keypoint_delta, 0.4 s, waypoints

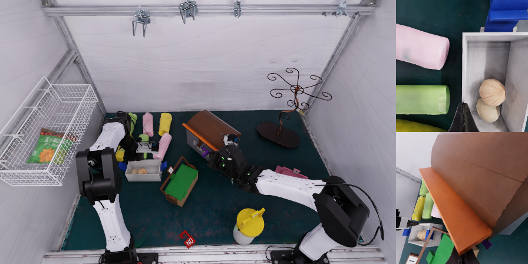R 57 720 495, -44 49 76, 78 62 6, 0. L -256 798 531, 23 97 8, 0 8 -100, 0. Camera 875, 0 76 65, 100 0 0

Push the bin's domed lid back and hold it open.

R535461533500505497501505498 L502517496495500483495503483
